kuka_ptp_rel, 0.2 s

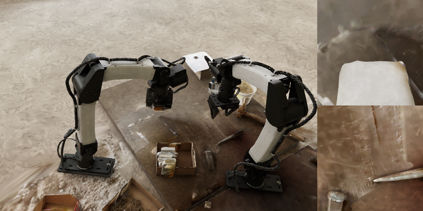R joints 30 85 69 -74 -3 7, 214 -186 134, -2 5 -100, 40 -92 -5, 57. L joints -56 100 82 -66 -17 -58, 234 63 130, 31 8 -95, 6 -100 -6, 52. Camera -579 -34 919, 72 9 -69, 12 -99 0

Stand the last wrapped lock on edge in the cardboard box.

R: PTP_REL {A1 -0.39, A2 0.30, A3 -0.16, A4 -1.11, A5 -0.76, A6 -0.50}
L: PTP_REL {A1 -4.92, A2 1.56, A3 4.00, A4 -6.75, A5 7.61, A6 -6.04}
L: GRIP(29.6)
